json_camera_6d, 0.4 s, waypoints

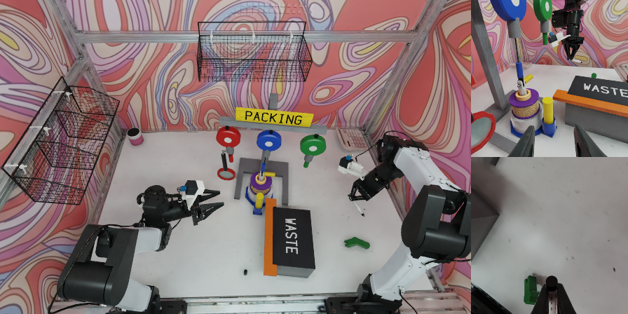R 390 133 856, -30 60 74, 78 -30 55, 9. L -53 127 783, 95 -21 22, 31 74 -60, 37. Camera 872, 0 -63 -78
{"right": {"position": [0.390, 0.133, 0.856], "rotation": [-0.550, -0.745, 0.377, 0.780, -0.295, 0.552], "gripper": 0.009}, "left": {"position": [-0.053, 0.127, 0.783], "rotation": [0.037, -0.634, -0.772, 0.306, 0.743, -0.595], "gripper": 0.037}}

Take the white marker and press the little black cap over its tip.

{"right": {"position": [0.278, 0.145, 0.767], "rotation": [-0.518, -0.842, -0.148, 0.430, -0.407, 0.806], "gripper": 0.000}, "left": {"position": [-0.020, 0.148, 0.761], "rotation": [0.041, -0.641, -0.766, 0.201, 0.756, -0.623], "gripper": 0.038}}
